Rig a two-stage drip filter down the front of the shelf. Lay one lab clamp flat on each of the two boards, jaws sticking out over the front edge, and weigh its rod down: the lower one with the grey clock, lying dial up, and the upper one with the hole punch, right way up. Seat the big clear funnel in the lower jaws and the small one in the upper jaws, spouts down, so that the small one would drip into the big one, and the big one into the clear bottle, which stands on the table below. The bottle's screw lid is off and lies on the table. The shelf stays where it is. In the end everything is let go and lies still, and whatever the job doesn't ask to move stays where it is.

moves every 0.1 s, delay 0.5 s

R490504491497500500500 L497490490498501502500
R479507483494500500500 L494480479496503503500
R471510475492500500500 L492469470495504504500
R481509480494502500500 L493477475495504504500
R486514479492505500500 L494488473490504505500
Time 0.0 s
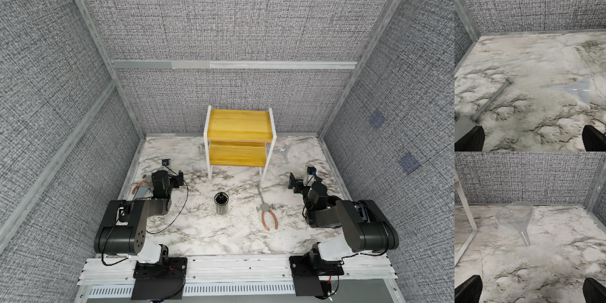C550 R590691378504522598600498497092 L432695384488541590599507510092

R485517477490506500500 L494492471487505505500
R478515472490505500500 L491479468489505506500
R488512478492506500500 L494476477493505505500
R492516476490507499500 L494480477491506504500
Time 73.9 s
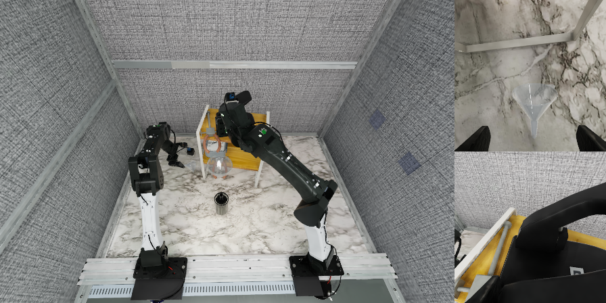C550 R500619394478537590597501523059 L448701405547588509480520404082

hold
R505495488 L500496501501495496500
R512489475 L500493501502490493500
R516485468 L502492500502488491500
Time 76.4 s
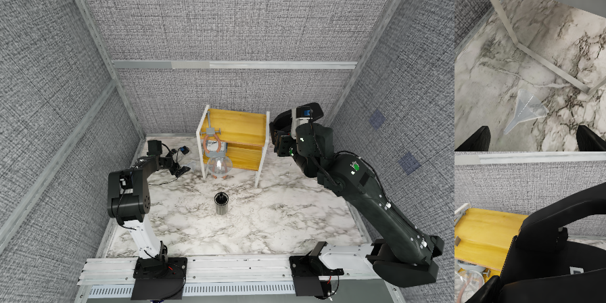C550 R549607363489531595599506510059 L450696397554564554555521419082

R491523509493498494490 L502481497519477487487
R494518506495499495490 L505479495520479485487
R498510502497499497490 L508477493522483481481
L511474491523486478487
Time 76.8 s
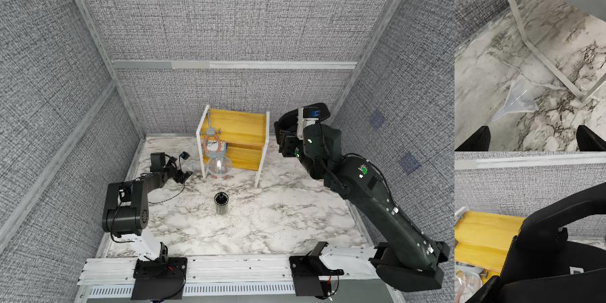C550 R551606362490530595599506509059 L452698391545558568573520435082

R502496500 L513473491524489478482
R502495500 L515475493522492480488
R502495500 L510476497519494485494
R501495499 L509476500517495489500
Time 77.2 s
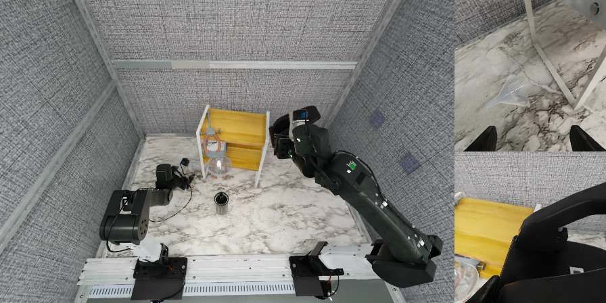C550 R548613364490537592599501511059 L455699385535548580587515453066

R501495499 L508478502515495492500
R501495499 L510486499511496494500
R501495499 L504491497508497496500
R501496500 L502492498507497498500
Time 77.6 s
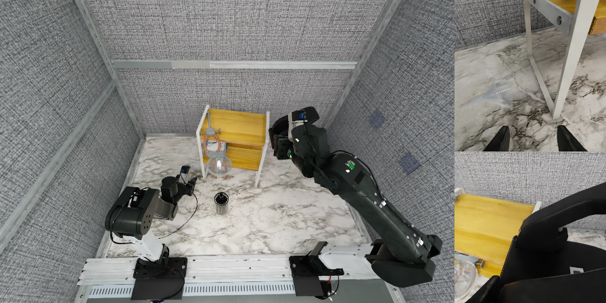C550 R548614364489538592599501511059 L460700380535532588592503462045

R501496500 L502494498506497499500
R501496499 L505497497505498499500
R501496499 L506499497505498499500
R501496500 L505499498505498499500
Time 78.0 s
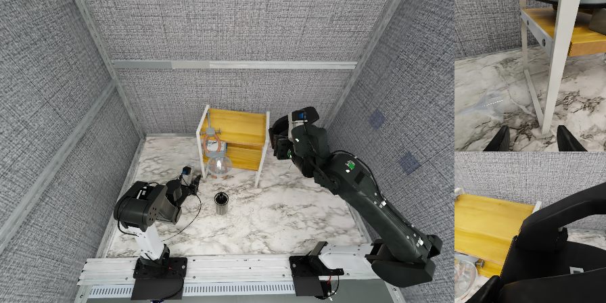C550 R548614364489538592599501511059 L464697381535522591593499464045

R502496500 L503497498505498500500
R501497500 L500494499506498499500
R501498500 L499492500506498499500
L499493499505498499500
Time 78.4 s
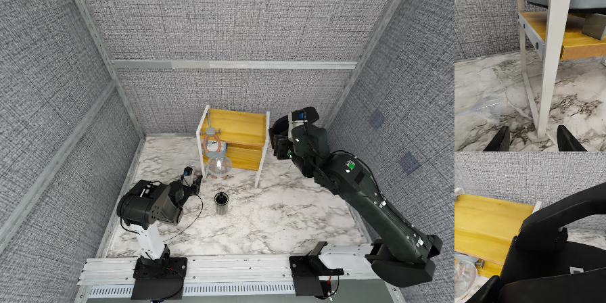C550 R548614364489538592599501511059 L466697380535520591594499465045

L499493499505498500500
L499493499505499500500
L499494499505499500500
L498495498504499500500
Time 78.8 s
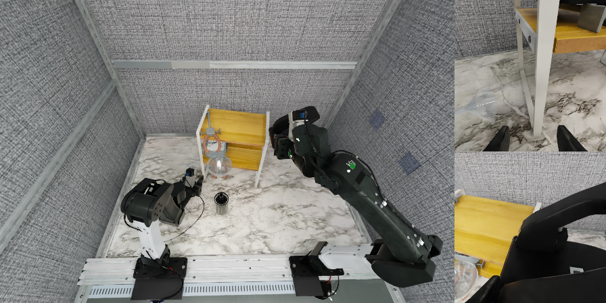C550 R548613364489537592599501511059 L468698380535520592594499465045

L499495498
L500496499
L501497500
hold
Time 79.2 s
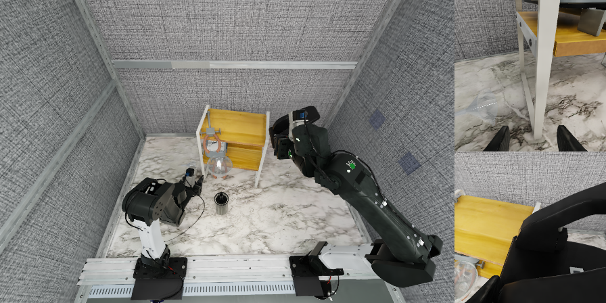C550 R548613364490537592599501511059 L468697380534519592594499466045

hold
hold
L507506507
L514511514499499500500
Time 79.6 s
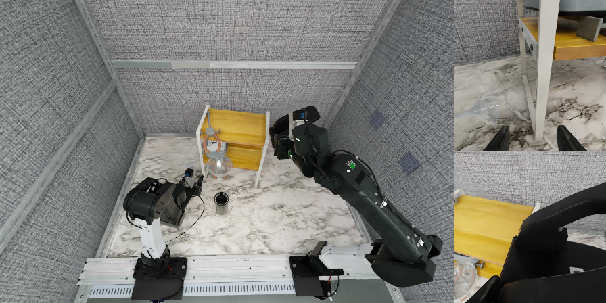C550 R548613364490537592599501511059 L467696380533516593594500467045

L517511521
L514505524
L508500525
L506502524
L504503517499499499460
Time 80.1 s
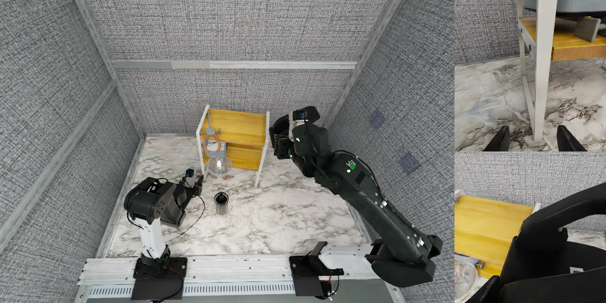C550 R548613364490537592599501511059 L468697380533516593594500466045

L502505509498499500460
L501506503497500500477
L502506502497501500488
L502506502497501500488
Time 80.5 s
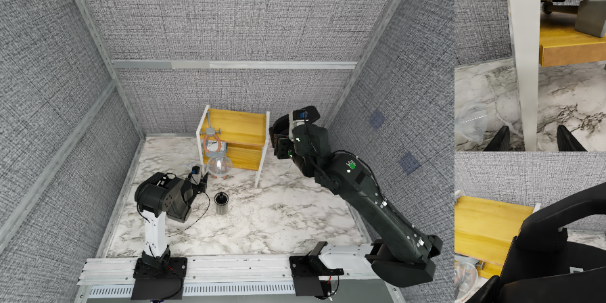C550 R548613364490537592599501511059 L473699387533515593594501467045

L502506502497501500488
L504506502497499500490
L506506501497497500490
L509506500497496500490
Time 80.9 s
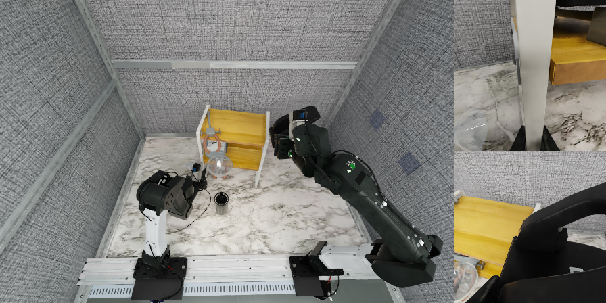C550 R548613364490537592599501511059 L473699390531514594595500468013

L510506500497496500490
L510506499497496500490
L510506499498496500490
L510506498498496500490
L510506498498496500490
L511506498498496500490
L511506498498496500490
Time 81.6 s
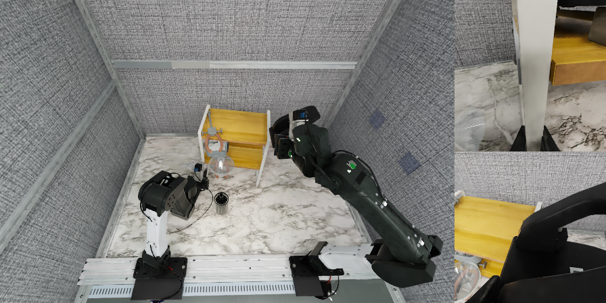C550 R548613364490537592599501511059 L475699390528514595596500471013

L511506497497496500490
L511506497497496500490
L509506497497498501490
L507506498
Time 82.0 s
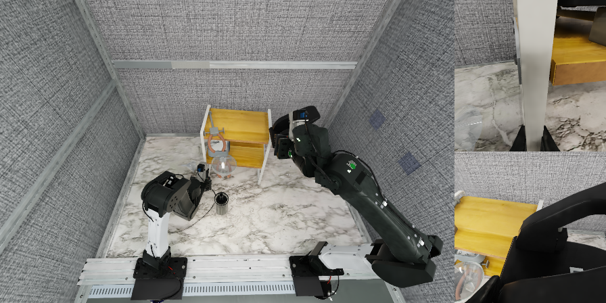C550 R548613364490537592599501511059 L477699390523514596597500477013

L505506498
L505506498
L505506498
L505506498
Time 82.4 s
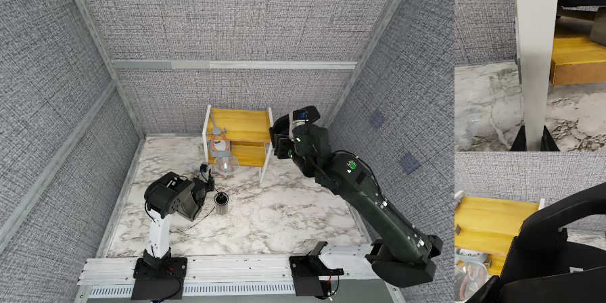C550 R548613364490537592599501511059 L480699389518514597598500482013

L505506498
L504505499
L504505499
L503505498
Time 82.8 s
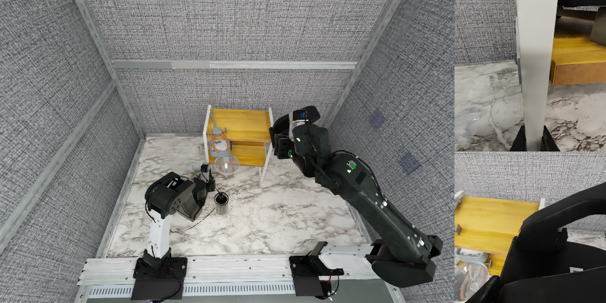C550 R548613364490537592599501511059 L480699389517514598598500483013

L503506498
L503505498
L503505498
L503505498
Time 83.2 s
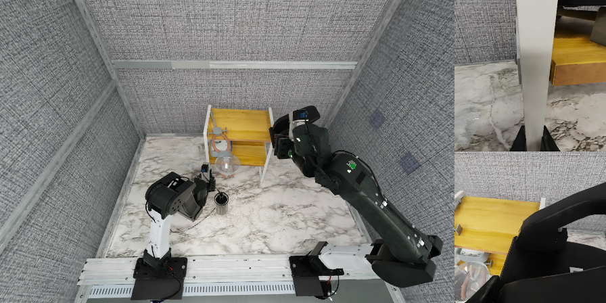C550 R548613364490537592599501511059 L480699389516514598599500483013

L503505498
L503505498
L503505498
L503505498498502501540
L503505499498502501540
L502502499499501500531
L495493503503498498500
L494490504505497497500
L494489504505497497500
L496490503505498497500
L497491502504498498500
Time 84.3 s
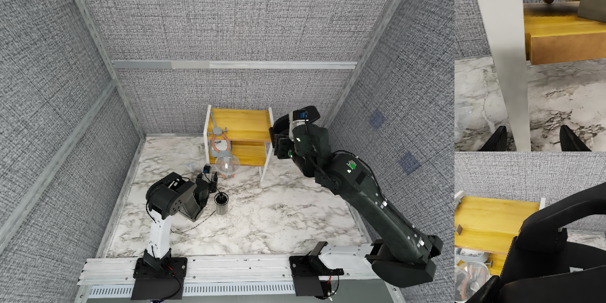C550 R548613364490537592599501511059 L482702388519519596598501480050

L491491494502498499500
L485492486
L477490480499499500500
L473482480500500499500
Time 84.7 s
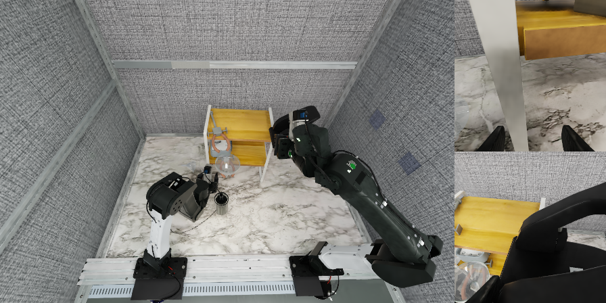C550 R548613364490537592599501511059 L483702388520519596598501479054

L469476488497504497500
L466477494493507497500
L465483496488510498500
L480499493486511500500
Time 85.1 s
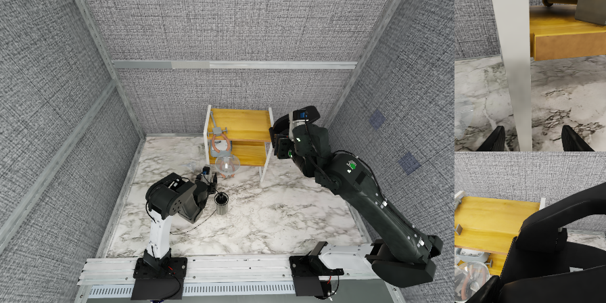C550 R548612364490537592599501511059 L481701386519518596598501480054

L480505489481514500500
L474502489477516499500
L474482489479513497500
L485468488482512496500
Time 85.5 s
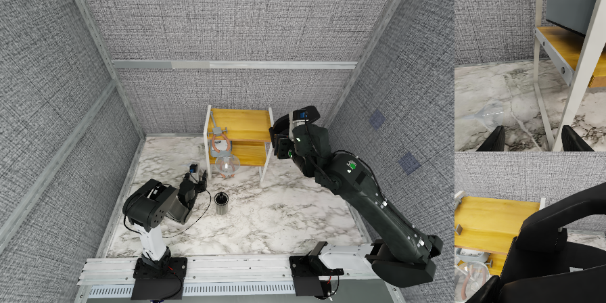C550 R548612364490537592599501511059 L467690384518515597598497482054

L511468480483509495500
L522470475482504495500
L526465473485498494500
L527457475487493494500
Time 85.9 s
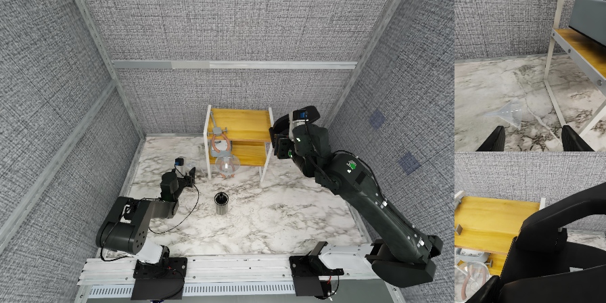C550 R548612364490537592599501511059 L454684385523525594597492478054

L523453477489488494500
L518452478490485495500
L514451478490483496500
L511451478491482496500
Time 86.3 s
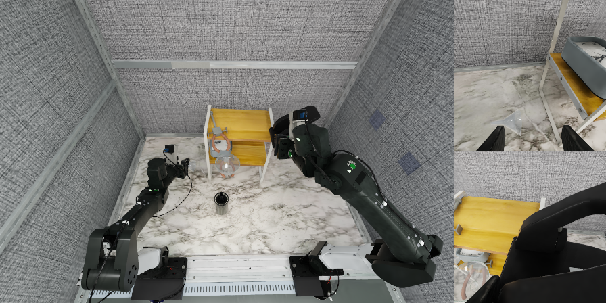C550 R548612364490537592599501511059 L454666383530529591595486473054

L511451479492482497500
L511457481491482498500
L514473483488483503506
L516484483487483507506
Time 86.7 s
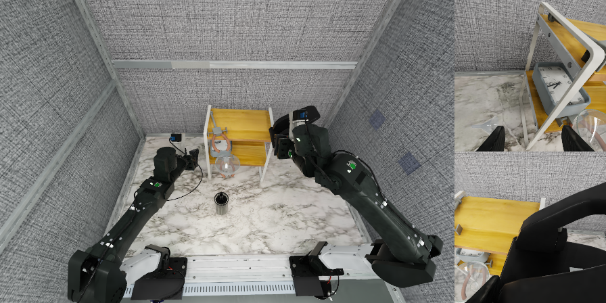C550 R548612364490537592599501511059 L466647378529530591595479477054

L519503484485484513519
L517515485485486517517
L511521487486488518509
L504521487487490517516
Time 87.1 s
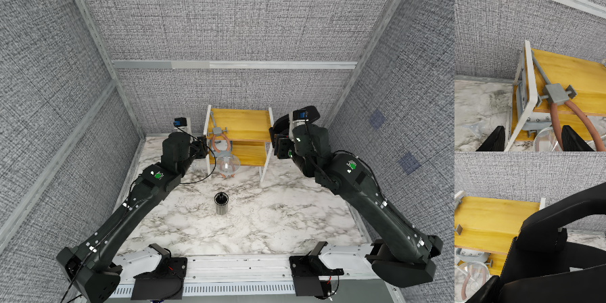C550 R548612364490537592599501511059 L477622373519529594595471489055

L500516488490492515516
L498512488492493513508
L497511489493495512500
L497510490494496511500
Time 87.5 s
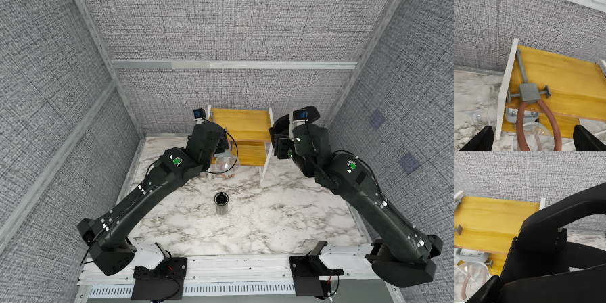C550 R548612364490537592599501511059 L490618371509539591597477501076

L496508491495496510500
L496507491495497509500
L497506491495497509500
L497506491496497509500
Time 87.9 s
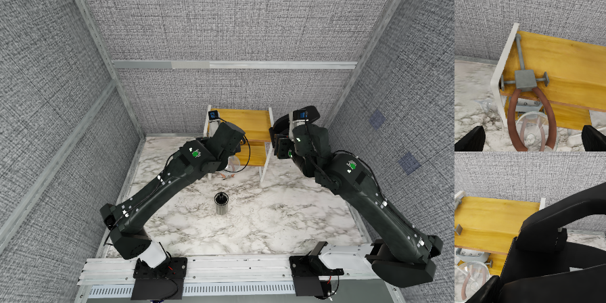C550 R548612364490537592599501511059 L495622370499547588599487508091

L496506492496498508500
L492505492497498508500
L490503493498498506500
L490501493498499506500
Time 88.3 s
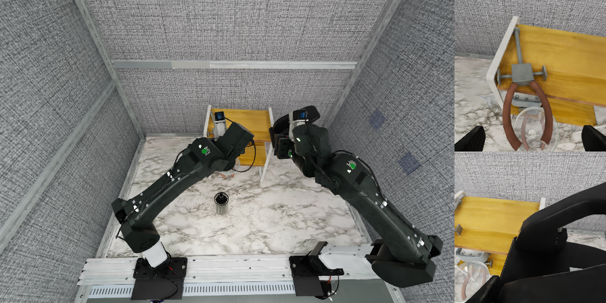C550 R548612364490537592599501511059 L497623369495550586599492510091

L491501494499499505500
L491501494499499505500
L493500495499499505500
L494500495499499503500
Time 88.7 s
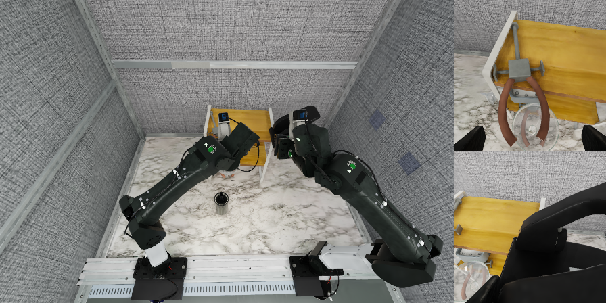C550 R548612364490537592599501511059 L499625368493552585599495511091

L496499497
L498500499
hold
hold
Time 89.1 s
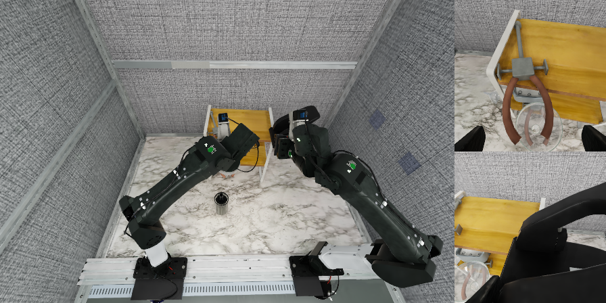C550 R548612364490537592599501511059 L498625368491553585599498512091

hold
L501504506
L500509512
L501514517
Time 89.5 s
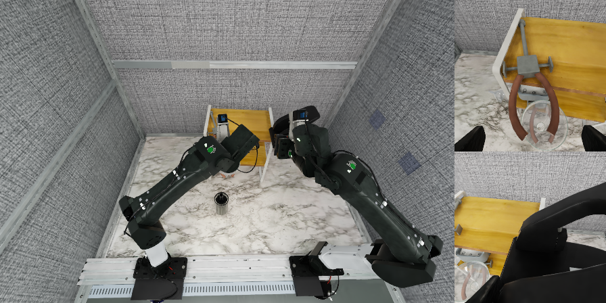C550 R548612364490537592599501511059 L497625367489553584599501513091

L501517520
L501510516
L502507514501503498500
L503507513501503498500
L502508512500503498500
L501505511500503498500
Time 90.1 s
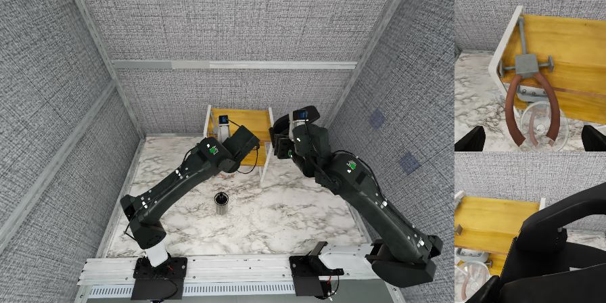C550 R548612364490537592599501511059 L497628369487553584599502514091

L501504510500503497500
L501505509500503498500
L500506508500502498500
L500506508500502498500
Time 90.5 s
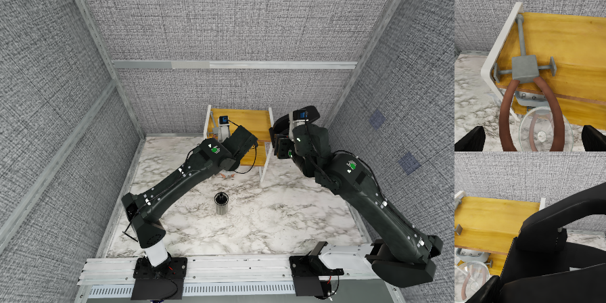C550 R548612364490537592599501511059 L497632373487553584599502514091

L500505508500502498500
L500502506500502498500
L501501504500502498500
L501501503500502498500
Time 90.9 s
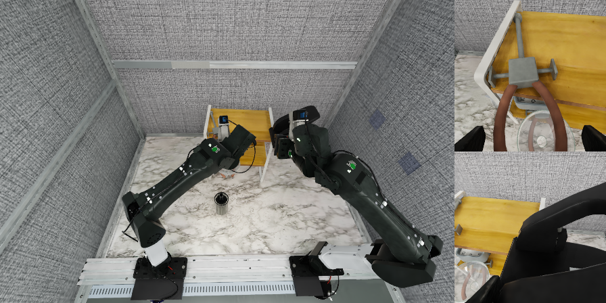C550 R548612364490537592599501511059 L497633375487553584599502513091

L500501502
L500501502
L500501502
hold
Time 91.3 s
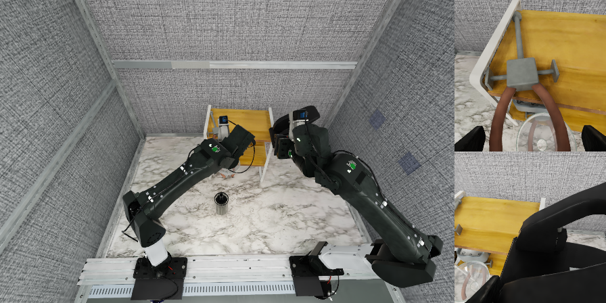C550 R548612364490537592599501511059 L497635377487553584599502514091

hold
hold
hold
hold
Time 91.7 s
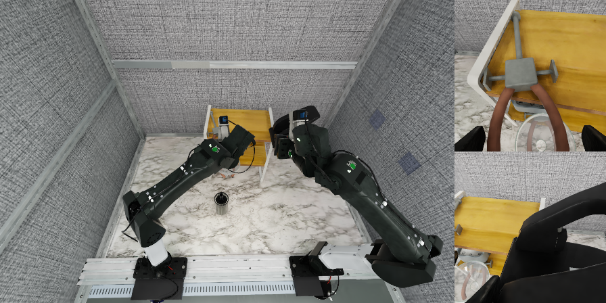C550 R548612364490537592599501511059 L497635377488553584599502513091

hold
hold
L499501500500500500460
L499501500500500500460
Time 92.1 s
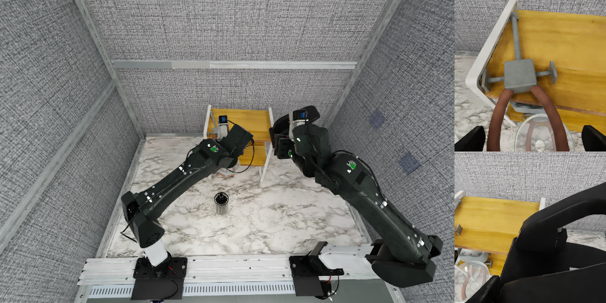C550 R548612364490537592599501511059 L497635378490553584599500512091

L502500500500501499460
L504501500500501499460
L504501500500501499460
L504501500500501499460
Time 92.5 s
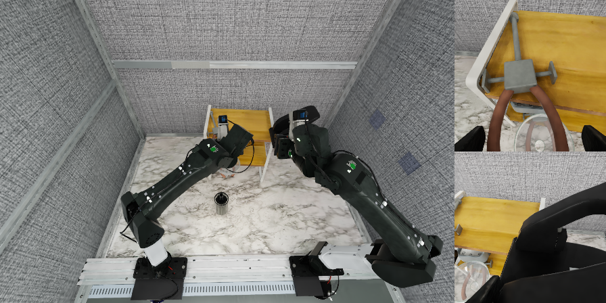C550 R548612364490537592599501511059 L497635378490553584599500512091

L508499499500506499490
L513498498500511499490
L518496498500514499490
L521494498500516499490
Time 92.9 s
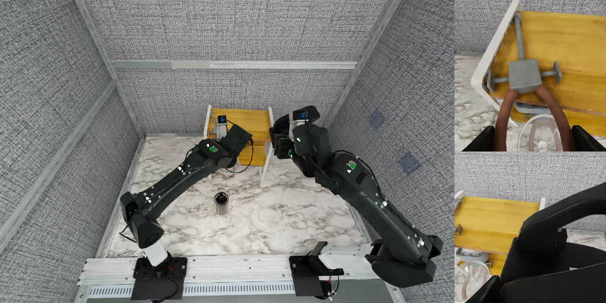C550 R548612364490537592599501511059 L496635378489553584599501512071

L522494499500515499490
L517495498501513500490
L513495497501511500490
L510495496501509500490
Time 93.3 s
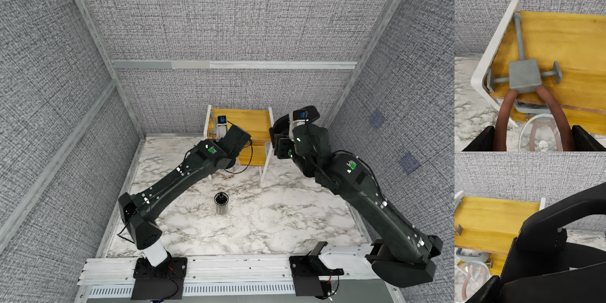C550 R548612364490537592599501511059 L496635377491553585600501510071

L508498497501506500490
L506501498501503500490
L504501498
L503501498
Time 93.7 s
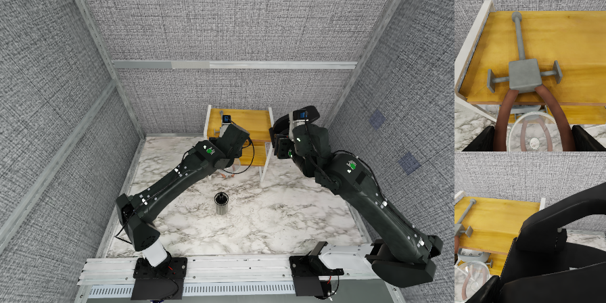C550 R548612364490537592599501511059 L501635377503554584600500496071

L503501498
L502501497
L502501497
L501501497
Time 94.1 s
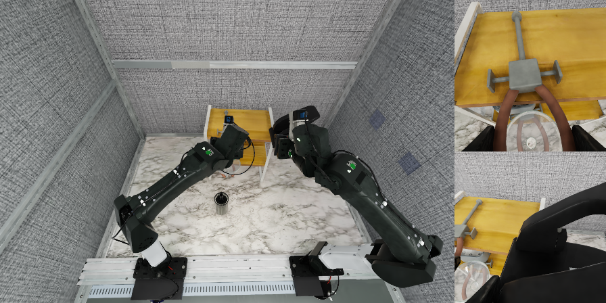C550 R548612364490537592599501511059 L503635377508553584599500490071

L501501497
L501501498
hold
hold
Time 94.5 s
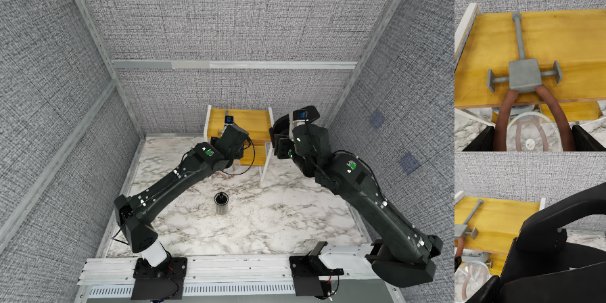C550 R548612364490537592599501511059 L503635377509553584599500490071

hold
hold
hold
hold
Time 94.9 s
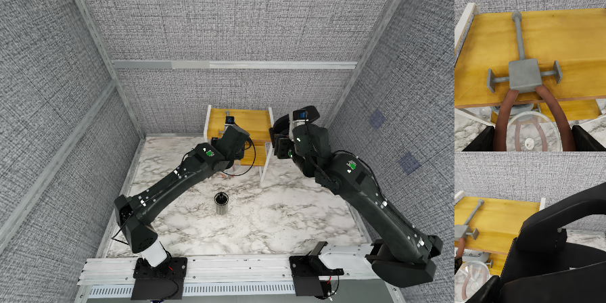C550 R548612364490537592599501511059 L504635377509553584599500489071

hold
hold
hold
L499500500500500500522
L498500500500500500522
L499500500500500500519
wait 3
L499490495
